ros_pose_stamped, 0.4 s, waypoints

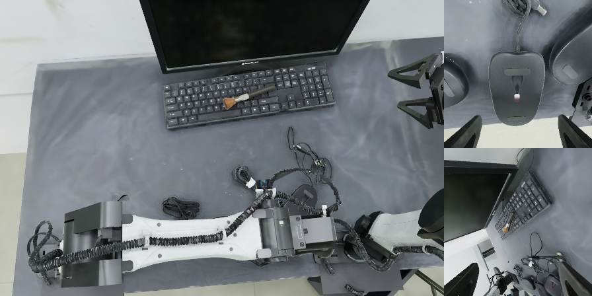R 287 -370 208, 48 59 -65, -41 -50 -76, 84. L 18 -100 69, 1 -10 -100, 1 -100 10, 82. Camera -16 -2 821, 31 -1 -95, -5 -100 0
right_pose: {position: {x: 0.2870, y: -0.3701, z: 0.2079}, orientation: {x: -0.855, y: 0.306, z: -0.137, w: 0.396}}
right_gripper: {position: 0.0840}
left_pose: {position: {x: 0.0181, y: -0.0995, z: 0.0686}, orientation: {x: 0.999, y: 0.004, z: 0.003, w: 0.050}}
left_gripper: {position: 0.0817}

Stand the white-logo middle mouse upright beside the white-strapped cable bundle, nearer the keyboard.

right_pose: {position: {x: 0.2871, y: -0.3702, z: 0.2080}, orientation: {x: -0.855, y: 0.306, z: -0.137, w: 0.396}}
right_gripper: {position: 0.0837}
left_pose: {position: {x: 0.0115, y: -0.1002, z: 0.0415}, orientation: {x: 1.000, y: -0.002, z: -0.002, w: 0.018}}
left_gripper: {position: 0.0832}
